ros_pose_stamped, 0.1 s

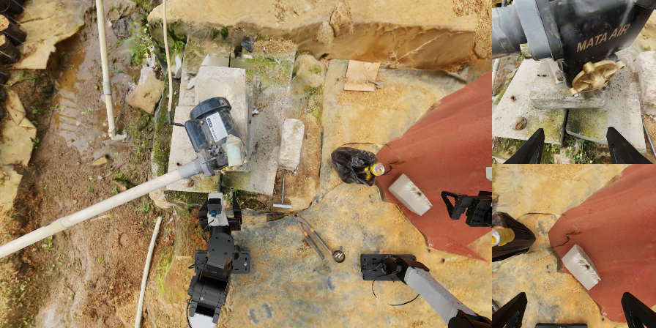R 271 -352 302, 45 0 -89, 1 -100 0, 95. L 260 286 255, 85 3 -53, 5 -100 1, 64. Camera 299 206 945, 8 2 -100, 0 -100 -2
right_pose: {position: {x: 0.2705, y: -0.3515, z: 0.3017}, orientation: {x: -0.973, y: -0.004, z: -0.231, w: 0.000}}
right_gripper: {position: 0.0946}
left_pose: {position: {x: 0.2600, y: 0.2857, z: 0.2552}, orientation: {x: -0.874, y: -0.023, z: -0.486, w: 0.006}}
left_gripper: {position: 0.0638}

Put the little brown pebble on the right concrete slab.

left_pose: {position: {x: 0.2604, y: 0.3132, z: 0.2341}, orientation: {x: -0.856, y: -0.043, z: -0.515, w: 0.023}}
left_gripper: {position: 0.0633}
